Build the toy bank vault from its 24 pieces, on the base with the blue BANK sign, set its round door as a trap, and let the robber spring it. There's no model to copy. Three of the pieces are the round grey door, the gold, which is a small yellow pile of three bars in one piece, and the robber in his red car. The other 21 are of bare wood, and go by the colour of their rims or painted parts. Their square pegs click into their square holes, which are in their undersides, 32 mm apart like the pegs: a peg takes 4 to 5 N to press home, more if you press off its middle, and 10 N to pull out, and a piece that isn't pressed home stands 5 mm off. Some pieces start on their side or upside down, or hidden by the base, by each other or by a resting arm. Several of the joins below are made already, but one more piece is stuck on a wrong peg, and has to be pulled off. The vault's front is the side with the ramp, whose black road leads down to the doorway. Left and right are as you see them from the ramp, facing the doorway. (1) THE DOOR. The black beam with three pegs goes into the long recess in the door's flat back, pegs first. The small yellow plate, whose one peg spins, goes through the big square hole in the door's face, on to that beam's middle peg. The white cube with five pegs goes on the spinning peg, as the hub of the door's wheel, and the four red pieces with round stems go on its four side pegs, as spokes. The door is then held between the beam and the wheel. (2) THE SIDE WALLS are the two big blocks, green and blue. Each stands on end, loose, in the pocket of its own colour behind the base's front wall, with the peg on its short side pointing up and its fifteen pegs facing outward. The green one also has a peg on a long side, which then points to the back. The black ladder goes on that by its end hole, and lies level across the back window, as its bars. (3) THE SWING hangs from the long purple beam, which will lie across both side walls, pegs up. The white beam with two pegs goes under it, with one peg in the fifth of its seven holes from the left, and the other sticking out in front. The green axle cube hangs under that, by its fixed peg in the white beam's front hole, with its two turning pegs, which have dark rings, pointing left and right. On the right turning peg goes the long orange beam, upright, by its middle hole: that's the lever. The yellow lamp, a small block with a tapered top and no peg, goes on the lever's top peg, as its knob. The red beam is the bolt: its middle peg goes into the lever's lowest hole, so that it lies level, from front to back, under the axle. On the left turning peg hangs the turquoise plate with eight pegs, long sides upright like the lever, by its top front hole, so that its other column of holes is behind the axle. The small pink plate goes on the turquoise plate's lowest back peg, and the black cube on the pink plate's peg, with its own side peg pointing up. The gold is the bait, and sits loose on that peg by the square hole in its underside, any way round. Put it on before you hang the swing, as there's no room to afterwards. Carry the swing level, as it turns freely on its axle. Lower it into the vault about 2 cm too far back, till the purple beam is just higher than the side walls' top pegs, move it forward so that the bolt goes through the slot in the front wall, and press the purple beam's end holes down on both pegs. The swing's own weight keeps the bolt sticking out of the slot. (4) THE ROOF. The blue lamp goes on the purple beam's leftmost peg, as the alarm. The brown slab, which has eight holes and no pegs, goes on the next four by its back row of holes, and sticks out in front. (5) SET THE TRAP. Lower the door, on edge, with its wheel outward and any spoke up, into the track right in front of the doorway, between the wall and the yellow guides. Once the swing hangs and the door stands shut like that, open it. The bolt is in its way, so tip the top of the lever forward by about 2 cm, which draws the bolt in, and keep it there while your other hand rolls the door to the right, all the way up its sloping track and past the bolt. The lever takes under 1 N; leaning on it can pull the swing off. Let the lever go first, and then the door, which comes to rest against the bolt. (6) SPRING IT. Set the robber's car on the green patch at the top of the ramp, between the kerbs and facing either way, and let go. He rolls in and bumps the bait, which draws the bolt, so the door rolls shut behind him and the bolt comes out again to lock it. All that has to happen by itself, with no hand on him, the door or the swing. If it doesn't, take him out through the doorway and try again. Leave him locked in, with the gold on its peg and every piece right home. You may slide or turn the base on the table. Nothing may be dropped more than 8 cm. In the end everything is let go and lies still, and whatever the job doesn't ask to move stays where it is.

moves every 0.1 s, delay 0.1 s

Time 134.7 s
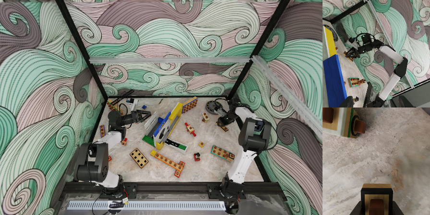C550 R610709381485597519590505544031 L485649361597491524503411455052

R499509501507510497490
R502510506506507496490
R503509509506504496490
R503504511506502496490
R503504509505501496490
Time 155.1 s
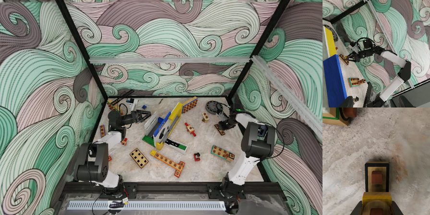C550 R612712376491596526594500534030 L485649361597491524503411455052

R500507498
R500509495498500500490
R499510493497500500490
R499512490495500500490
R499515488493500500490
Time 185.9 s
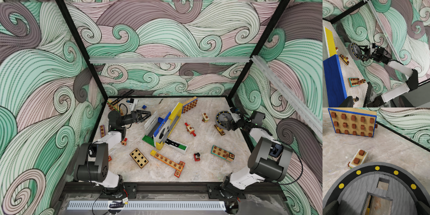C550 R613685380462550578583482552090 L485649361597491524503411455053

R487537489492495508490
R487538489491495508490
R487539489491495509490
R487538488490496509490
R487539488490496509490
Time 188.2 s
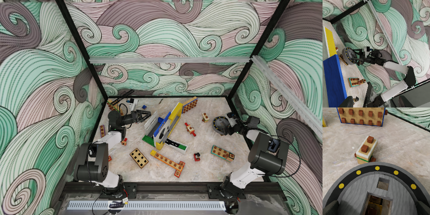C550 R611698378457553573582490556090 L485649361597491524503411455053

R496500497
R496500497
R496500497
R497500497
R497500497
R497500498
R497500498
R497500498
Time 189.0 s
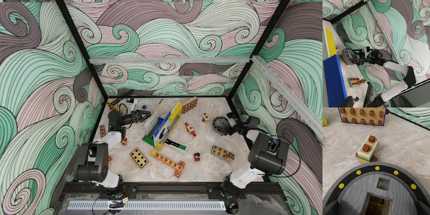C550 R610698378456553573582490556090 L485649361597491524503411455053

R498500498
R498500498
R497500498
R497500498
R498500498
R498500498
R497500498
R497503498
R497507498
R496510498
R496511499
R498510500
R499509501
R499509501
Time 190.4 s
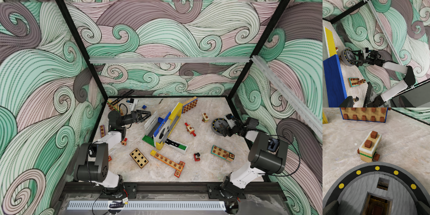C550 R610701377456553572582491557090 L485649361597491524503411455053

R498508501
R498506501
R499504501
R499502501
R499503500
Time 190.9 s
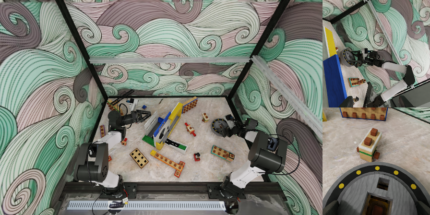C550 R610703377456553572582491557090 L485649361597491524503411455053

R498503500
R498503500
R498503500
R499503500
R499503500
R499502500
R499502500
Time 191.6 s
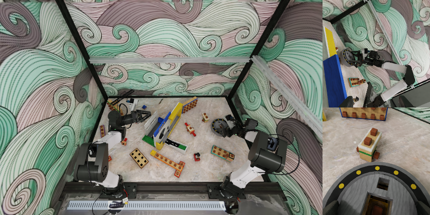C550 R610703377456553572582491557090 L485649361597491524503411455053

R499502500
R498502500
R499502500
R499502500
R499502500
R498501500
R499502500
R498503500
R497505501
R499506501
R501505501
R502504501
R503503502
R501502502499500501490
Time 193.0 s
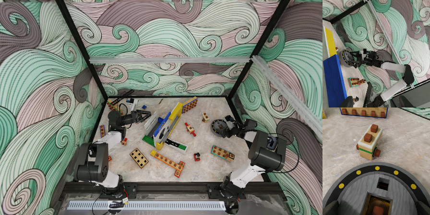C550 R610705377456553572582492557090 L485649361597491524503411455053

R501503503498500503490
R501502503497500503490
R501502504497500504490
R501499503498500503490
R501499502498500503490
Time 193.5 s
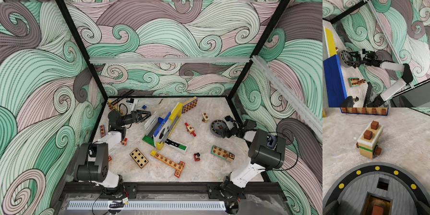C550 R610707377454554571582494557090 L485649361597491524503411455053

R501498501498500502490
R501498501
R501498501
R501498501
R501498502
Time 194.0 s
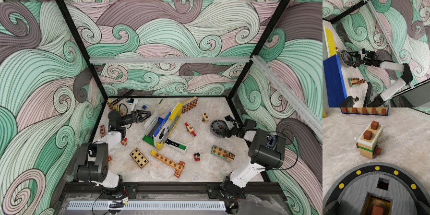C550 R610707377454554570582495557090 L485649361597491524503411455053

R501498501
hold
hold
hold
hold
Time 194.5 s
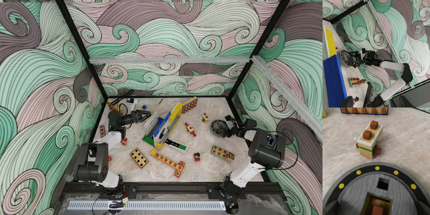C550 R610707378453554570582496557090 L485649361597491524503411455053

R499500501
R498501501
R500503500
R501503499
R503503498
R504503498
R503504498501501501490
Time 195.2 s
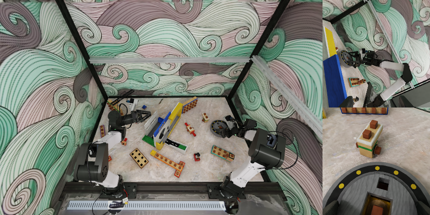C550 R610707377453554570582498557090 L485649361597491524503411455053

R501505499501500502490
R500506500502500503490
R499506500502500503490
R499507500503500504490
R499508499503500504490
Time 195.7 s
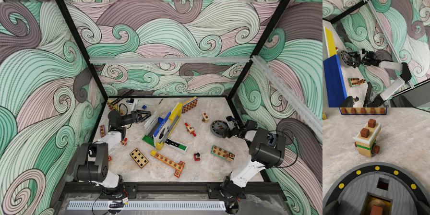C550 R611708378451552570582499557090 L485649361597491524503411455053

R498511498502500503490
R498515497
R498516497
R499516496
R499517495497502499490
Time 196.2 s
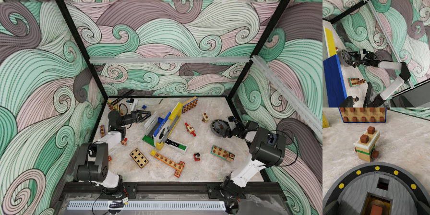C550 R611707378449545573582500558090 L485649361597491524503411455053

R499517495497502498490
R499518495496502498490
R499518495496502498490
R499518495496502498490
R499518495496502498490
R499518495496502498490
R499518495496502498490
R499518495496502498490
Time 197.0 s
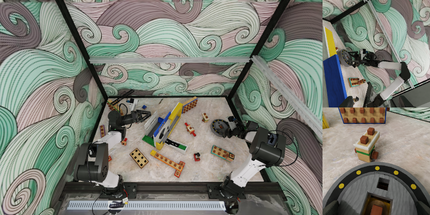C550 R611707378449545573582500558090 L485649361597491524503411455053

R499518495495502498490
R499518495495502498490
R499518495495502498490
R499518495495502498490
R499518495494502498490
R499518495494502498490
R499518495494502498490
R499517495494502498490
R499517495494502498490
R499518495494502498490
R499517495495502498490
R499517495495502498490
R499517495494502498490
R499517495494502498490
R499517495494502498490
R499517495494502498490
R499517495494502498490
R499517495495502498490
R499517495495502499490
R499516495495501499490
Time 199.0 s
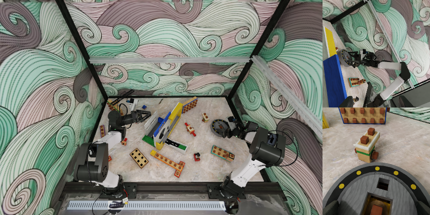C550 R611707378449544574582499558090 L485649361597491524503411455053

R499515495494501499490
R499515495494501499490
R499515495494501499490
R499515495494501499490
R499515495494501499490
R499515495494501499490
R499515495494501499490
R499515495494501499490
R499515495494501499490
R499515495494501499490
R499515495494501499490
R499515495494501499490
R499515495494501499490
R499515495494501499490
R499515495495501499490
R499515495495501499490
R499515495494501499490
R499515495494501499490
R498511496494501498490
R497508496494501497490
R496504496494501496490
R494497497495500496490
R495486499498499496490
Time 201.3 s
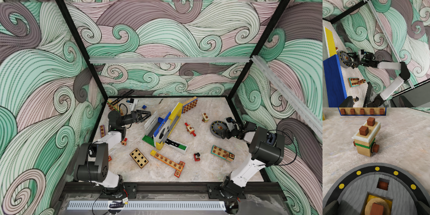C550 R611711378451549572583499556090 L485649361597491524503411455053

R494483499498499496490
R496484499499499497490
R498485499
R499485500
R499485500
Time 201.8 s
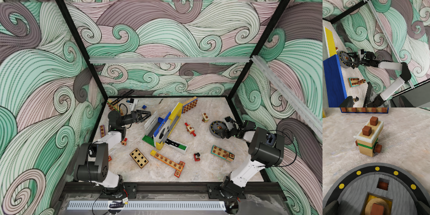C550 R610710378452552570582498557090 L485649361597491524503411455053

R500485500
R500485500
R500485500
R500485500
R500485500
R500486501
R500487503
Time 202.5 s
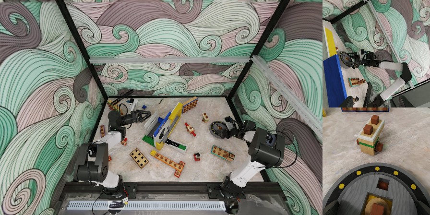C550 R609710377452554569582500557090 L485649361597491524503411455053

R500487505504499499490
R501487506505499499490
R501487506505499499490
R501488506505499499490
R501488507505499499490
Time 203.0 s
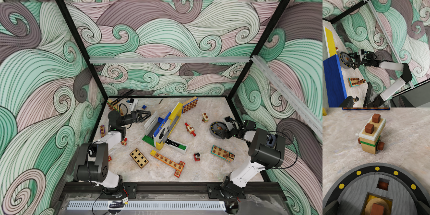C550 R609710376453555568582500557090 L485649361597491524503411455053

R501488507505499500490
R501487507505499500490
R501488507505499500490
R501488507505499500490
R501488507505499500490
R501488507505499499490
R501488507506499499490
R501488507506499499490
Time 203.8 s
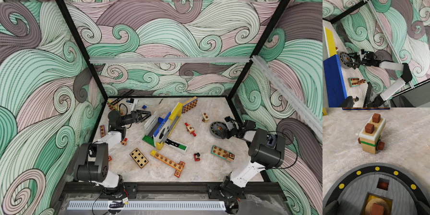C550 R609710376453556568582500557090 L485649361597491524503411455053

R501488507506499500490
R501488507506499500490
R501488507506499499490
R501488507506499499490
R501488507506499499490
R501488507506499499490
R501488507506499499490
R501488507505499500490
R502488506505500500490
R502489506505500500490
R502489506505500500490
R501490505505499500490
R501491505504499500490
R501492504504499500490
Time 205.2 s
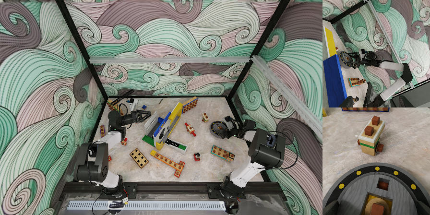C550 R609709377453555569582499557090 L485649361597491524503411455053

R501492504504500500490
R501491504504500500490
R501492504504500500490
R501492504503499500490
R500493504503499501490
R500494503503500501490
R500494503
R500494503503499501490
R500494503
R500494503
R500494503
R501493503503500501490
R503492503503500501490
R503492503503500501490
R502492503503500501490
R502492503503500501490
R501493503503500501490
R502493503503500501490
R502493503503500501490
R502493502503500501490
R501493502503500501490
R501493503503500501490
R501493502503500501490
R502493502
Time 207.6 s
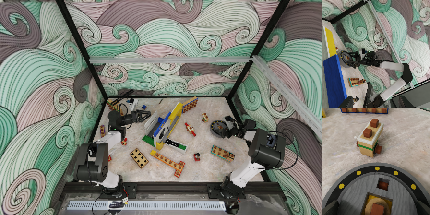C550 R610708377454554570582497557090 L485649361597491524503411455053

R502493502
R501493502
R501494502
R501493502
R501494502
R501494502
R501494502
R502494502
R501494501
R501494501
R500494501
R500495501
R499495501
R499495501
R500495501
R500495501
R499497501
R498499502
R500500501
R502502499
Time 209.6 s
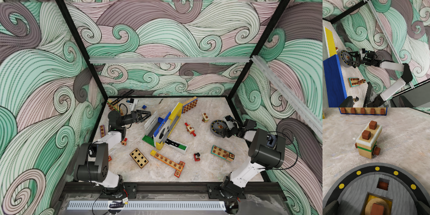C550 R610707378454553571582496556090 L485649361597491524503411455053

R503503497
R503505496
R502506496501499504490
R500507497501499505490
R497508498501498506490
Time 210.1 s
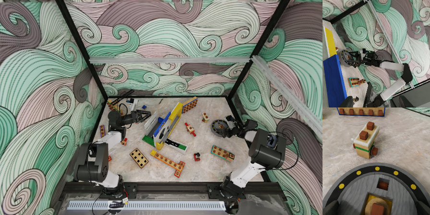C550 R611707378455552572583495556090 L485649361597491524503411455053

R496511497501498507490
R497515496500498508490
R497519495500499508490
R497520495499499507490
R496520495499499506490
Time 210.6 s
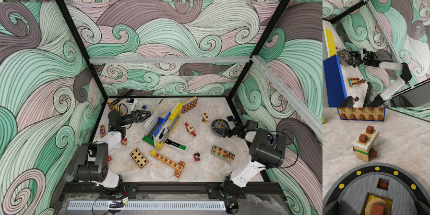C550 R611707378452548573582496557090 L485649361597491524503411455053

R496516495498499505490
R497513495498499504490
R497512495498500504490
R497512495498500504490
R497512494498499504490
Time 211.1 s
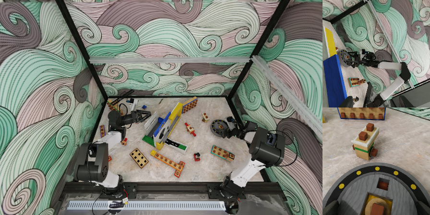C550 R611709379451547574582496557090 L485649361597491524503411455053

R496512494497499505490
R496513494497499505490
R496513494497499505490
R496513494497499504490
R497513494497500504490
R497513494497500504490
R497513494497500504490
R497513494497499504490
R497513493497499504490
R497512494497499504490
R497510494498499504490
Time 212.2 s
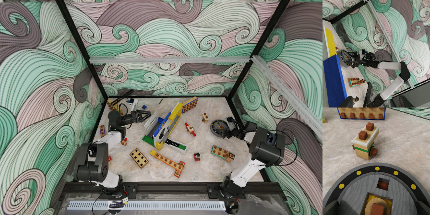C550 R612709379451547574582497557090 L485649361597491524503411455053

R496509495498499503490
R496509495498499503490
R497509495498500503490
R497509495498500503490
R497509495498499503490
R497508496498499503490
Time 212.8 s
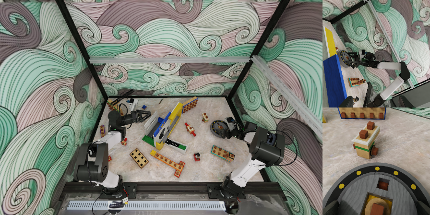C550 R611710378451547574582498557090 L485649361597491524503411455053

R497507497498499503490
R498507497498499503490
R498507497498499503490
R497508497498499503490
R497508496498499503490
R498507497498499503490
R498508496498499503490
R497507497498499503490
R497507497498499503490
R497508496498499503490
R498507497498499503490
R497507497498499503490
R497508496498499503490
R497508496498499503490
R498507497498499503490
R497507497498499503490
R498507497498499503490
R498507496498499503490
R498507497498499503490
R497508497498499503490
R497507497498499503490
R498508497498499503490
R497507497498499503490
R497508497498499503490
R498507497498499502490
R498507497498499502490
R497503497497499501490
R496500497497499500490
R495496498496500499490
R497491499497500497490
R497487501497500495490
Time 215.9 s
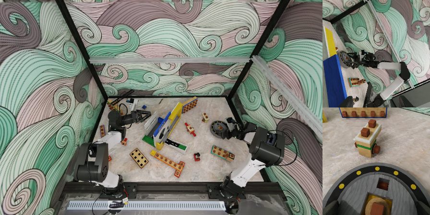C550 R611710377450548572582500557090 L485649361597491524503411455053

R498486502497500494490
R499491501497500495490
R500496500497501496490
R501501498497501497490
R501501499498501498490
